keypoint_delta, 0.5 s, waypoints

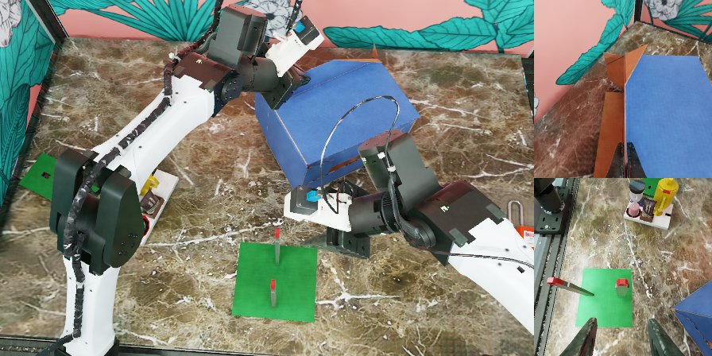R 49 665 220, -72 69 8, 9 -1 100, 44. L 50 680 510, 72 59 37, 46 0 -89, 3. Camera 873, -2 91 42, 100 2 0

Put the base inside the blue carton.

R496501503502503492502504501 L501492501500494510504494502
